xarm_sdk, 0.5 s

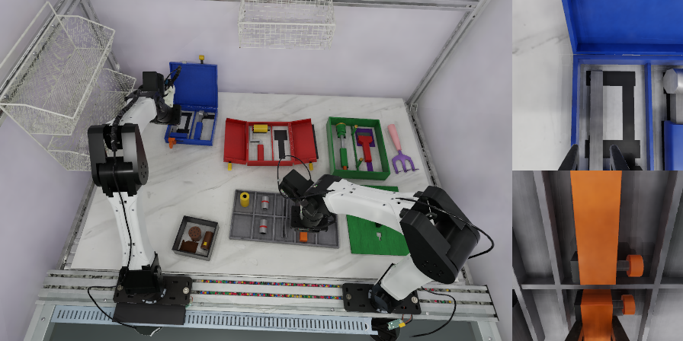R 186 -107 24, 1 1 -100, -5 -100 -1, 19. L 558 345 62, 51 -1 -86, -3 -100 0, 23. Camera -110 45 853, 51 0 -86, 3 -100 2
right.set_servo_cartesian([186.2, -106.8, 24.3, -179.7, -0.6, -2.6])
right.set_gripper_position(174)
left.set_servo_cartesian([557.6, 345.0, 61.9, -179.8, -30.8, -1.7])
left.set_gripper_position(206)

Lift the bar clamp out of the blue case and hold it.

right.set_servo_cartesian([186.2, -106.8, 24.5, -179.8, -0.5, -2.6])
right.set_gripper_position(0)
left.set_servo_cartesian([555.8, 341.4, 39.8, -180.2, -28.4, -1.5])
left.set_gripper_position(203)
